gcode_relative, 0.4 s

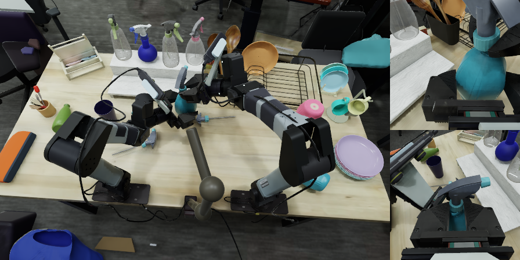R 327 48 230, 25 88 -41, 94 -32 -11, 28. L 329 31 137, 62 -74 -24, -77 -64 1, 82. Camera -186 -20 849, 49 2 -87, 7 -100 1

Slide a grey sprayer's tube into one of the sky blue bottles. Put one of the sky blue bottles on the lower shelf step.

T1 G91 G1 X-4.8 Y2.4 Z0.6 A0.0 B0.0 C0.0 S0.0
T2 G91 G1 X-0.6 Y-0.8 Z-1.1 A0.0 B0.0 C0.0 S41.8
